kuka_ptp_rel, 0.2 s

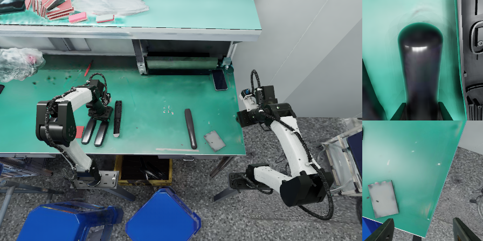R joints 8 63 59 -61 -5 -11, 247 -317 177, 40 14 -91, 33 -94 1, 64. L joints 0 103 64 -51 0 7, 306 365 24, -1 0 -100, -12 -99 0, 33. Camera -168 -17 951, 45 -2 -89, 0 -100 2

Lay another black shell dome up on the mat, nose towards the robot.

R: GRIP(63.9)
L: PTP_REL {A1 -2.96, A2 -1.53, A3 0.22, A4 -1.10, A5 -0.20, A6 3.56}
L: GRIP(18.5)
